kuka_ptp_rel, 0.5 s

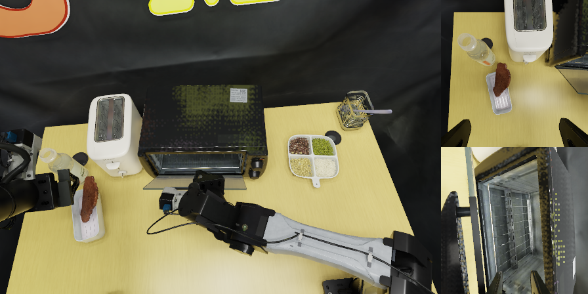R joints 65 107 85 -22 36 -42, 302 80 195, 78 29 -56, 61 -13 78, 29. L joints 13 76 99 -84 6 11, 275 378 316, 49 0 -87, 2 -100 1, 92. Camera 75 38 835, 44 -3 -90, -9 -100 -1

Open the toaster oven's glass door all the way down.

R: PTP_REL {A1 5.50, A2 2.55, A3 -9.29, A4 9.52, A5 6.19, A6 2.45}
R: GRIP(29.7)
